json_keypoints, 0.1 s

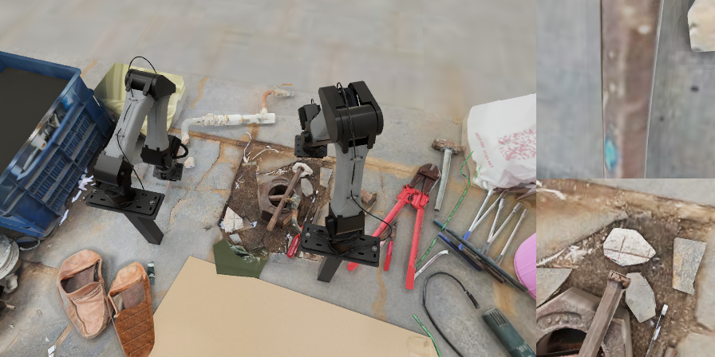R 333 -178 251, 43 8 -90, 17 -99 0, 39. L 244 332 49, 26 20 -94, 15 -98 -16, 18. Camera -349 -194 1192, 50 11 -86, 22 -98 0
{"right": {"points": [281.4, -187.3, 359.5, 327.6, -149.3, 251.4, 337.5, -207.3, 251.3]}, "left": {"points": [212.0, 308.1, 162.5, 246.4, 313.1, 46.1, 240.7, 349.9, 52.1]}}

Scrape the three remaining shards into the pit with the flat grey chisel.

{"right": {"points": [281.4, -187.3, 359.3, 327.4, -149.0, 251.2, 337.5, -207.8, 251.0]}, "left": {"points": [209.8, 309.0, 158.7, 241.5, 322.8, 43.3, 238.6, 342.3, 46.6]}}
